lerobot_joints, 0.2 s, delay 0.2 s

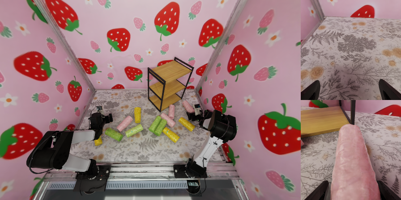R joints -30 121 49 33 -40 -26, 442 -434 21, 84 26 -47, 29 -96 -1, 72. L joints -2 90 24 36 -13 -3, 383 323 84, 86 18 -48, 17 -98 -5, 94. Camera -52 -56 799, 64 0 -77, -1 -100 0
{"right_j1.pos": -29.6, "right_j2.pos": 120.7, "right_j3.pos": 49.1, "right_j4.pos": 33.2, "right_j5.pos": -40.3, "right_j6.pos": -26.3, "right_grip.pos": 77, "left_j1.pos": -2.4, "left_j2.pos": 89.8, "left_j3.pos": 24.4, "left_j4.pos": 36.3, "left_j5.pos": -12.6, "left_j6.pos": -3.0, "left_grip.pos": 100}

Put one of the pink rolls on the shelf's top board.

{"right_j1.pos": -30.5, "right_j2.pos": 124.7, "right_j3.pos": 46.3, "right_j4.pos": 46.7, "right_j5.pos": -42.9, "right_j6.pos": -22.4, "right_grip.pos": 77, "left_j1.pos": -2.4, "left_j2.pos": 89.8, "left_j3.pos": 24.4, "left_j4.pos": 36.3, "left_j5.pos": -12.6, "left_j6.pos": -3.0, "left_grip.pos": 100}
